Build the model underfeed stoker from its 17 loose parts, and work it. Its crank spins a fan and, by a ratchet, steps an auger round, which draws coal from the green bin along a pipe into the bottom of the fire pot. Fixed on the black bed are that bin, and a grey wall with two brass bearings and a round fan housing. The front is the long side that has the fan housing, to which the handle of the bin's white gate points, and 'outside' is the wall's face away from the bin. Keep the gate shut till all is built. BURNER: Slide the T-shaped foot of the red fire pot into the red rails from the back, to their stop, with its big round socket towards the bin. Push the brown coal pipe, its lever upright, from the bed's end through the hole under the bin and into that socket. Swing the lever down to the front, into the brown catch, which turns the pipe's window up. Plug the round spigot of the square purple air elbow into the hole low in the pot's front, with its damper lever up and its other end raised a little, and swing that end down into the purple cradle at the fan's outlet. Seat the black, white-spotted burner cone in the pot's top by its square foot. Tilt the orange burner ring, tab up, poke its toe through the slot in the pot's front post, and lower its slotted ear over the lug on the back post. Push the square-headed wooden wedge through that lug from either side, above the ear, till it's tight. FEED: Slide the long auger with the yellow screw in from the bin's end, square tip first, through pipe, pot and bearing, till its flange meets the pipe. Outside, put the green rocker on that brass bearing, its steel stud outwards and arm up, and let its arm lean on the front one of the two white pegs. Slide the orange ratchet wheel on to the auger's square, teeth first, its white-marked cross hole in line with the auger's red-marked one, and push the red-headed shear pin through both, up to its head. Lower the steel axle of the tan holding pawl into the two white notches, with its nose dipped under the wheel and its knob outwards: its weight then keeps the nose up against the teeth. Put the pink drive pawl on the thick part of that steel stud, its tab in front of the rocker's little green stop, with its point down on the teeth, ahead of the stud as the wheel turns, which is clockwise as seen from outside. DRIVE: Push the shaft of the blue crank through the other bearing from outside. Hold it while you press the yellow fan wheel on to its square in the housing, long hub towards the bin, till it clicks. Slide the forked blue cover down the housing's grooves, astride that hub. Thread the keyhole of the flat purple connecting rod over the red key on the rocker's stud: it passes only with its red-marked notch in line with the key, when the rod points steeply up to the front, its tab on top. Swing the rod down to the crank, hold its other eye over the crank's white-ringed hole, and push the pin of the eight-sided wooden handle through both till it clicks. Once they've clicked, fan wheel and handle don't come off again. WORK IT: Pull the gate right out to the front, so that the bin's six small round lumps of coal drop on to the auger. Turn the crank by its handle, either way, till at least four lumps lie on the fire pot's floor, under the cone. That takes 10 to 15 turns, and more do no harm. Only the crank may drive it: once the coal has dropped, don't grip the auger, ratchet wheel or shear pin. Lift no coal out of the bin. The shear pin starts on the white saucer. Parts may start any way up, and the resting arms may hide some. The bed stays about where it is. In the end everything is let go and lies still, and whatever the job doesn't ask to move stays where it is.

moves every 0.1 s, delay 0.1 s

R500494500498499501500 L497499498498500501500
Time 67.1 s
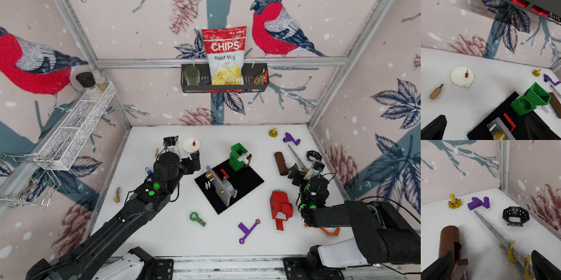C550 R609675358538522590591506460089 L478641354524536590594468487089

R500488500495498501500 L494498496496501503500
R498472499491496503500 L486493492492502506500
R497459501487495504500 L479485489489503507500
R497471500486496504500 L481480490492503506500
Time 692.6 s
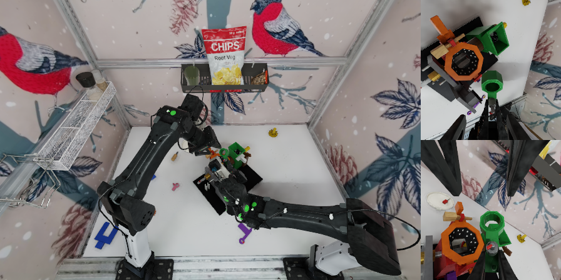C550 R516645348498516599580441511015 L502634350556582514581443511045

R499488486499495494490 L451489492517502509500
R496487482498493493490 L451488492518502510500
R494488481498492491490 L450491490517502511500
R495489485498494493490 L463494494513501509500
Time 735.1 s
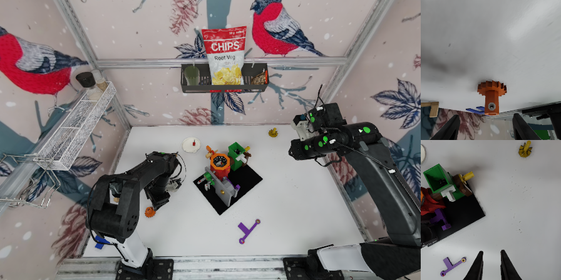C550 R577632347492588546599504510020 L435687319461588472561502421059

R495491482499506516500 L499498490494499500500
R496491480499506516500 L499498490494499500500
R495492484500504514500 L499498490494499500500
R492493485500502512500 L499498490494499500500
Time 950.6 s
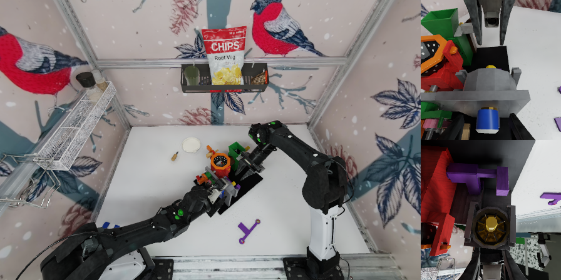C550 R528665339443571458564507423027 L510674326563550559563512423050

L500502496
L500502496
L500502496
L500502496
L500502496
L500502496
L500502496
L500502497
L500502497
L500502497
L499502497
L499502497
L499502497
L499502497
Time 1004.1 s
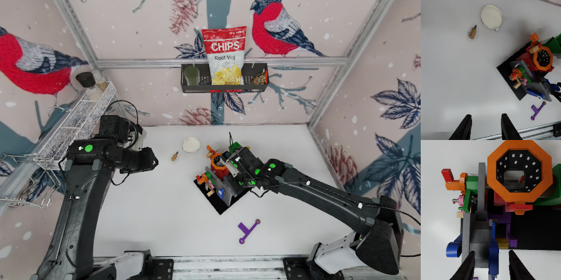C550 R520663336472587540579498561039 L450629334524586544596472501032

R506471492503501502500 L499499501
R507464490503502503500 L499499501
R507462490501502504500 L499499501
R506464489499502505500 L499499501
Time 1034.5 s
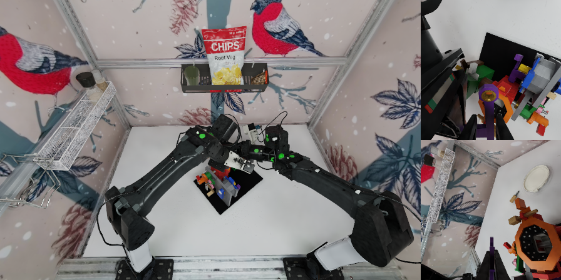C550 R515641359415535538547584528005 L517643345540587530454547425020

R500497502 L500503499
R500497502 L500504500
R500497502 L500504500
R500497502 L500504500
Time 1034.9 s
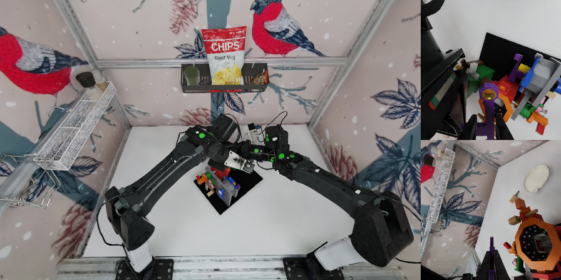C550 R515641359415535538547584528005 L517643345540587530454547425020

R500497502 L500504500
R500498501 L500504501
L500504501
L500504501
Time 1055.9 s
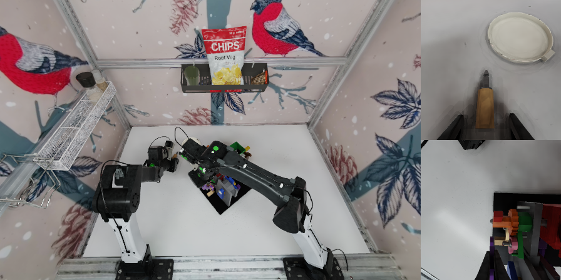C550 R489664339484596525578496563005 L450699384523567570596498471031

L500500500500500501469
L500500500500500500483
L500499500500500500484
L500499500500500500484
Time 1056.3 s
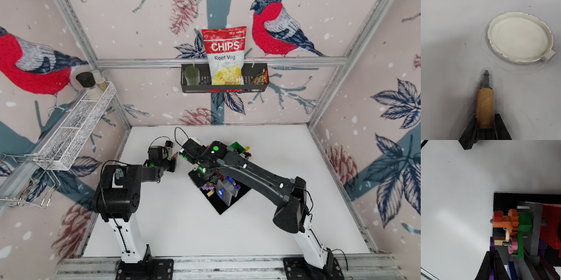C550 R489664339484596525578496563005 L450699384522567570596498471017

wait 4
L500488502501500501490
L500477505503500500490
L500469494502500497490
L499462483501500494490
L503459471501501490490
L510465461500502487490
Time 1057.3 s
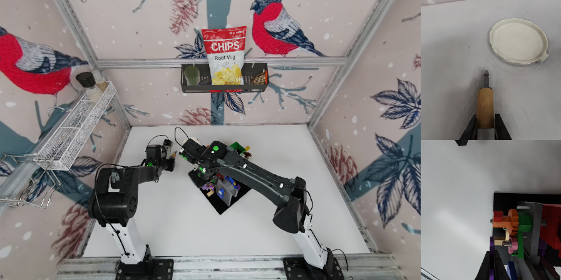C550 R489664339484596525578496563005 L448691381523566572596497472017

L515477460498504486490
L520483459497505485490
L523484459497506484490
L525483456498507483490
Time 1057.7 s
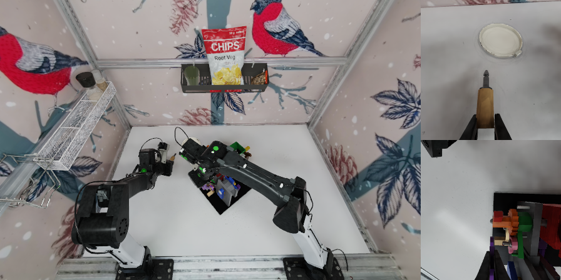C550 R489664339484596525578496563005 L451686371531564570595487470017

L521485469499506487490
L522485469499506487490
L524486467498507486490
L528486457497508485490
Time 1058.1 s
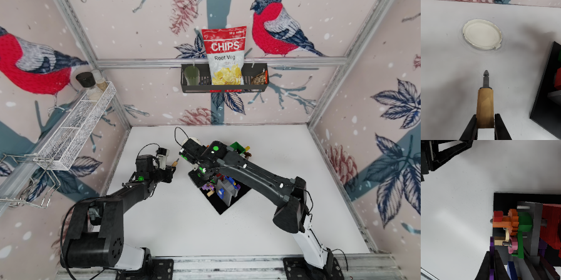C550 R489664339484596525578496563005 L456683361540561568591477467017

L524486467498507487490
L525486466498508487490
L525488462496509486490
L528488454495510485490
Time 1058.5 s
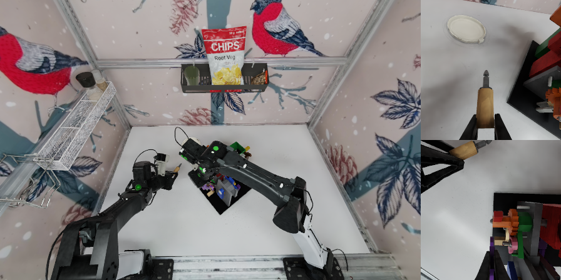C550 R489664339484596525578496563005 L460680351549557566587467463017

L524489465496508488490
L525489464496509487490
L526491460494510487490
L528491452493511485490
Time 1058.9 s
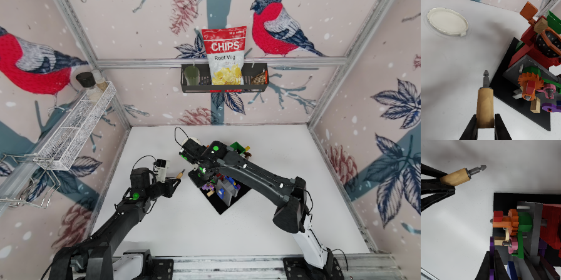C550 R489664339484596525578496563005 L465676341558553562581458459017

L530488450493513485490
L530489449492514484490
L529491448491514485490
L531492447490516485490
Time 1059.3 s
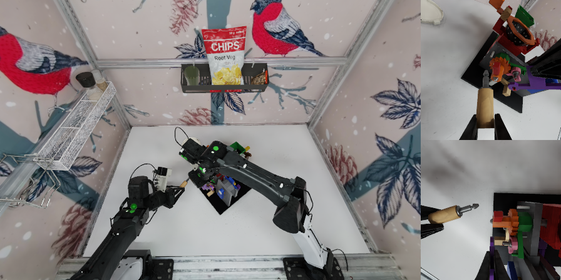C550 R489664339484596525578496563005 L472672329569547555572448454017

L531493449490517485490
L529495454490517487490
L521497465491513490490
L521497473492513491490
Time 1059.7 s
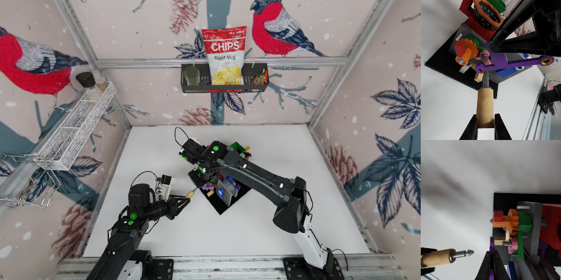C550 R489664339484596525578496563005 L479670317581541543559438448017

L521497477494513491490
L522498479495514491490
L520496482497513492490
L514494487499510494490
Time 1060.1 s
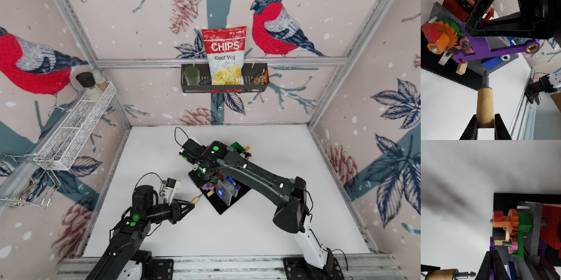C550 R489664339484596525578496563005 L483670311586539532550432446017

L513494490500509494490
L513494491500508494490
L514495491499509494490
L511496492499507495490
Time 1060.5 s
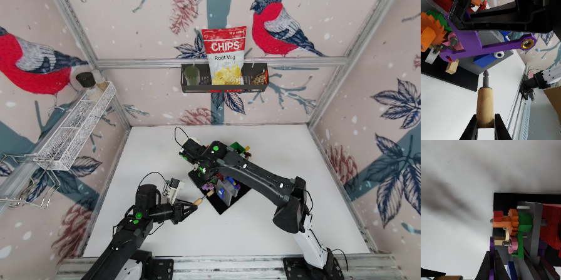C550 R489664339484596525578496563005 L486670310589537526545430445017

L508494493500506496490
L505495495501504498490
L504496498500502499490
L503497498
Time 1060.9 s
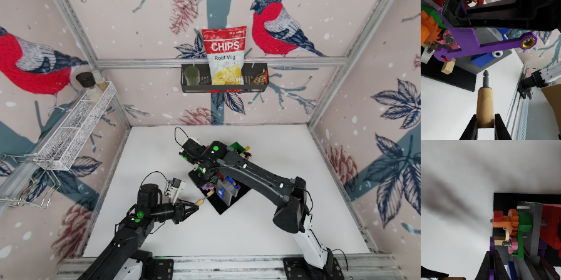C550 R489664339484596525578496563005 L487670310590536525544429445017

L504496498
L504495498
L503494498
L503494498
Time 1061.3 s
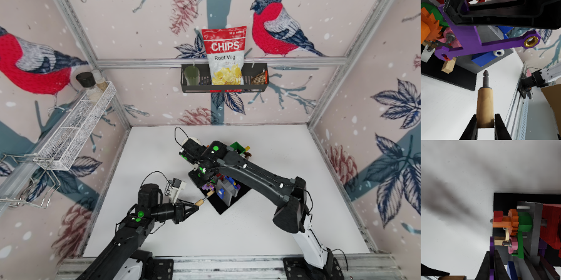C550 R489664339484596525578496563005 L487671310590537524544428446017

L503494498
L503494498
L503494498
L503494498
L503494499
L502495499
L502495500
L502495500
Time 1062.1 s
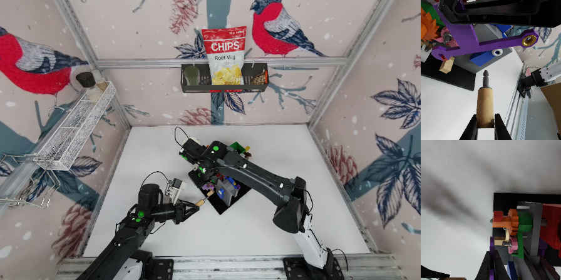C550 R489664339484596525578496563005 L487671310590536523543428445017

L501495500
L501495501
L501495501
L501495501
L501495501
L501495501
L501495501
L501496500
L501497500
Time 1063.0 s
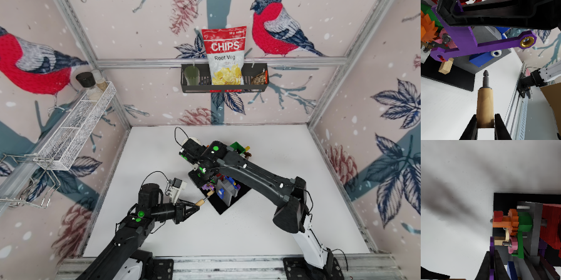C550 R489664339484596525578496563005 L488670310590536523543428445017

L501498499
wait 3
R500500501
R502499502
R503499504
R505499506
R506498507
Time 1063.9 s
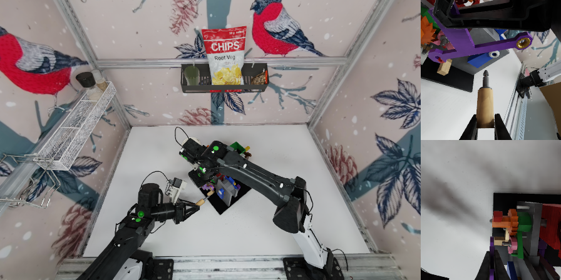C550 R489664339484596525578496562005 L488669310591535523542428444017

R505498506
R504498503
R502498501
R501498500
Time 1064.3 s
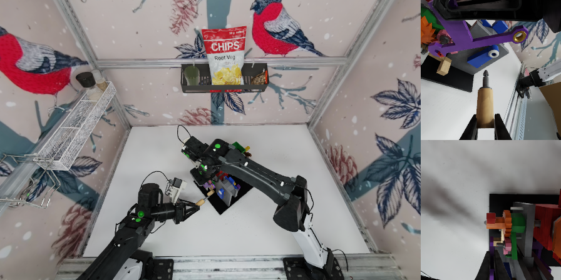C550 R490664341485596525579496562005 L488669310591535523542428444017

R501498500
R501498500
R501498500
R501498500
R501498500
R501498500
R501498500
R501498500
R501498500
R501498500
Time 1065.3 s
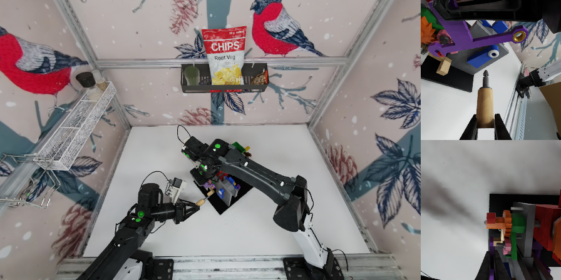C550 R490664341485596525578496562005 L488669310591535523542428444017

R501498500
R501498500
R501498500
R500498500
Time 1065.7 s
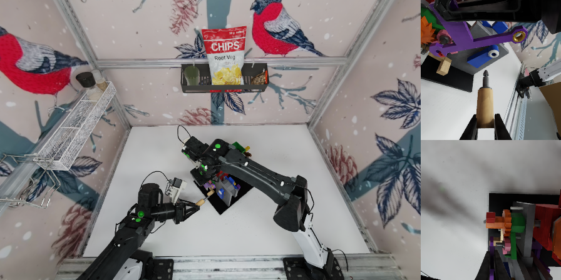C550 R491664341485596525578496563005 L488669310591535523542428444017

R499497501
R499496501500502501495
R498494501
R498494502
R497495502
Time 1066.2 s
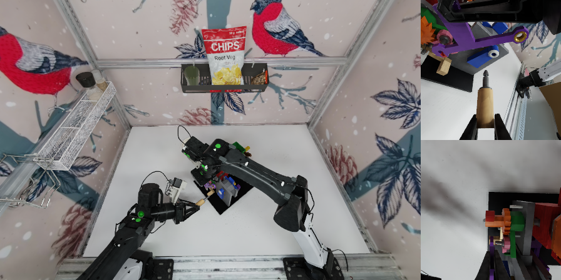C550 R491664340485596525578496563005 L488669310591535523542428444017

R498500502
R499504501500501500495
R499504501
R499504501
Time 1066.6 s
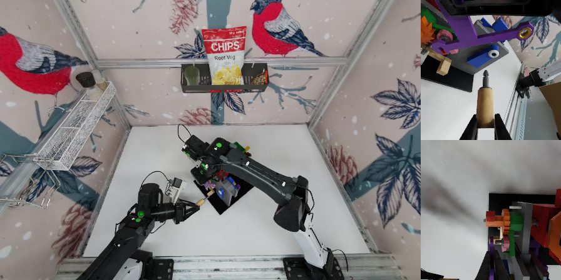C550 R491663340485596525578496563005 L488669310591535523542428444017

R497501502
R497499502
R497499502
R497499502
R497499502
R497499502
R496499502
R496498502
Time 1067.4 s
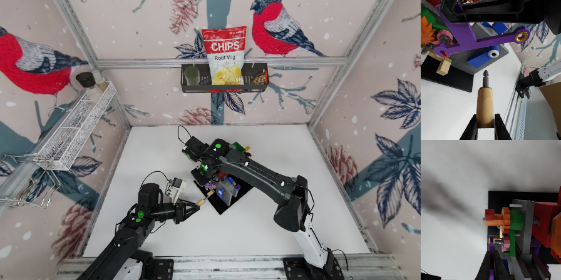C550 R491664340486596524578495563005 L488669310591535523542428444017

R496497502
R496497502
R496497502
R496496503
R496494504501501503495
R497492505501501503495
R498490505502500504495
R498491504502500503495
R498492503502500503495
R497497501501500501495
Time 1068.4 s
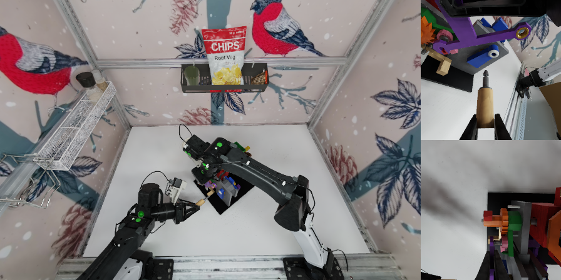C550 R492663341485596525578496562005 L488669310591535523542428444017

R497502500
R497504500
R497503500
R497501500
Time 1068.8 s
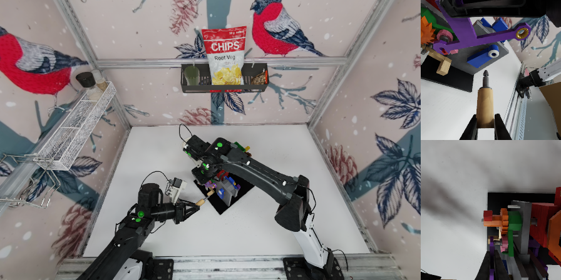C550 R492664341485596525578496562005 L488669310591535523542428444017

R496499500
R496499500
R497499500
R497498500
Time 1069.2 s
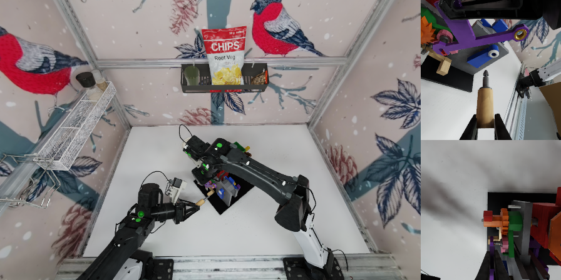C550 R491664341485596525578497562005 L488669310591535523542428444017

R497498500
R497498500
R497498500
R497498500
R497498500
R497498500
R497498500
R497498500
R497498500
R498498501
R498498501
R498498501
R498498501
R498498501
R498498501
R498498501
R498499501
R498498501
R499499501
hold
hold
hold
hold
hold
R500499500
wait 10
R501500500499500499495
hold
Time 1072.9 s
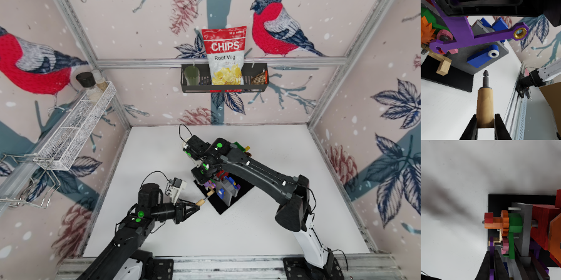C550 R491663341484595525578497562005 L488669310591535523542428444017

hold
R500504499
R501506499
R500506500
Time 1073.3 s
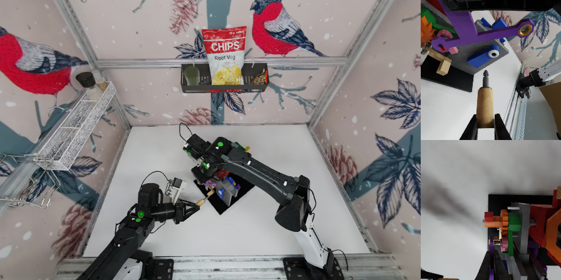C550 R491662341484595525578497562005 L488669310591535523542428444017

R499506500
R499506500
R499506500
R499506500
R499506500
R499506500
R499506500
R499505500
R499505500
R499505500
R499506500
R499506500
R499506500
R499506500
R499506500
R499506500
R499506500
R499505500
R500503500
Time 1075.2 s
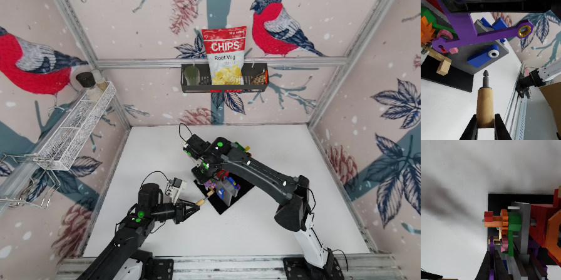C550 R491663341484596525578497562005 L488669310591535523542428444017

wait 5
R501500500
R502500502
R503501503
R504501503
R505501504
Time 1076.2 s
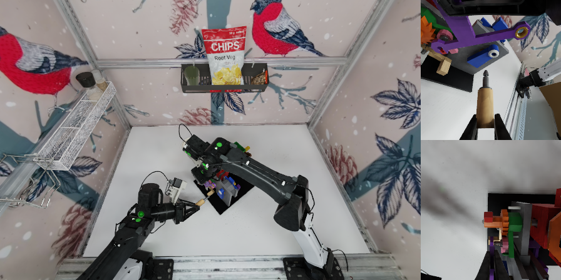C550 R491663341485596525578497562005 L488669310591535523542428444017

R505500504
R504498504
R504497504
R504497504
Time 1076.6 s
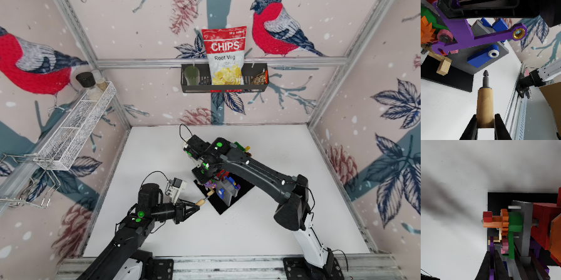C550 R492664341485596523578497562005 L488669310591535523542428444017

R504497504
R504496504
R504496504
R504496504
R504496504
R504496504
R504496504
R504496504
R504496503
R504496503
R504496503
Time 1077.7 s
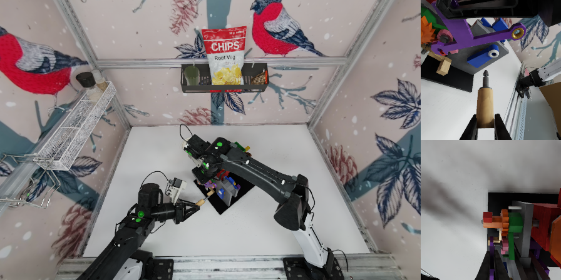C550 R492665341484596523578498563005 L488669310591535523542428444017

R504495503
R504495503
R504495503
R504495503
R504495503
R504495503
R504495503
R504495503
R504494502
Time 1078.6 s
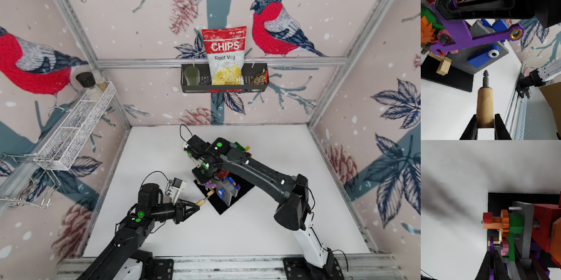C550 R491665342484596523578498563005 L488669310591535523542428444017

R504495502
R504495502
R504496502
R504496502
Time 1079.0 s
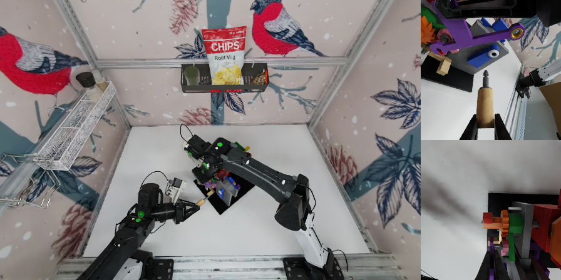C550 R491665342484596523578498563005 L488669310591535523542428444017

R504496502
R502496501
R501496500
R499495499
R498495498
R498495498
R498496498
R498496498
R498496498
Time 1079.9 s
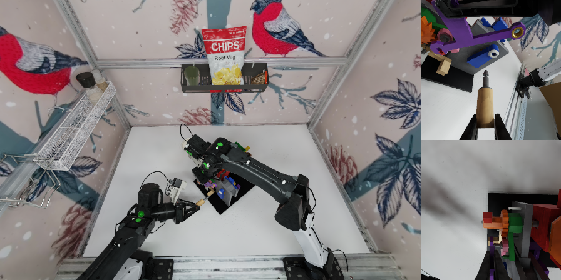C550 R491664342483596523578498563005 L488669310591535523542428444017

R498496498
R498497498
R498497498
R498497498
R498497498
R498497498
R498497498
R498497498
R498497498
R498497498
R498497498
R498497498
R498497498
R498497498
R497495497502501498495
R496495496503502498495
R498499498502502497495
R499507497500501496495
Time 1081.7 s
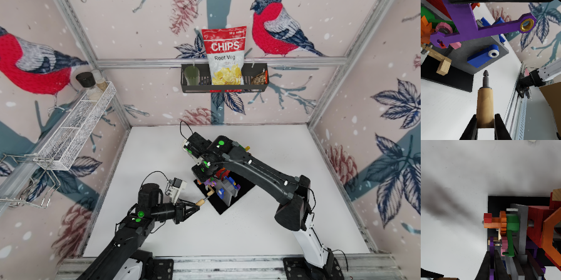C550 R491661342483595526578497562005 L488669310591535523542428444017

R500510497498500497495
R501513498497499498495
R502514497497499498495
R501514496497499497495
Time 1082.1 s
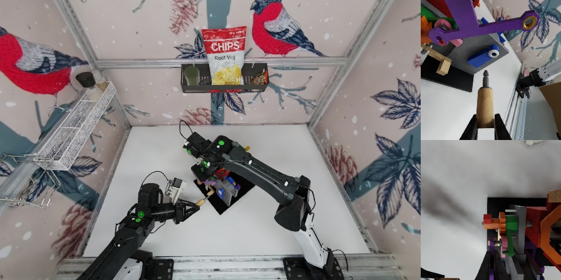C550 R491661342484595527579496562005 L488669310591535523542428444017

R499510497498499499495
R498505498
R498506498
R498506498
